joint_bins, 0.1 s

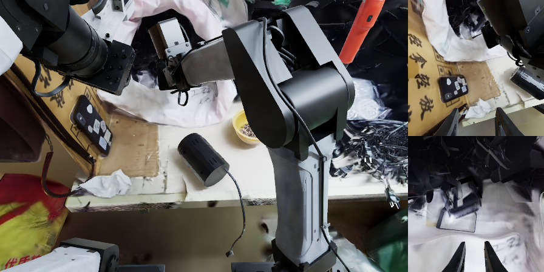R joints 30 114 75 -4 18 15, 487 46 99, 77 8 -64, 10 -99 1, 24. L joints -10 63 77 -68 -5 12, 266 137 276, 59 -1 -81, -29 -94 -20, 46. Camera -83 -4 552, 62 -2 -78, -2 -100 1

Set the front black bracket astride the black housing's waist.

128 128 127 129 128 128 67 128 128 128 128 128 128 123
